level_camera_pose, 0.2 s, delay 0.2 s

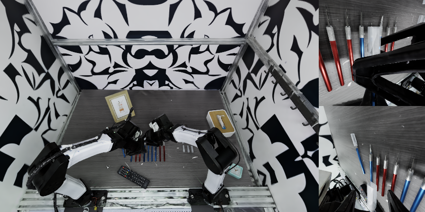R -73 812 387, -76 65 -2, 65 76 0, 46. L -75 811 331, 55 84 5, 84 -55 3, 7. Camera 885, 1 78 63, 100 -1 0
R482703347424565498565576500046 L481703333555584505584445503007

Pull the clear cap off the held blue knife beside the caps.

R482703347424565499565576500002 L482702333556582506582443502000
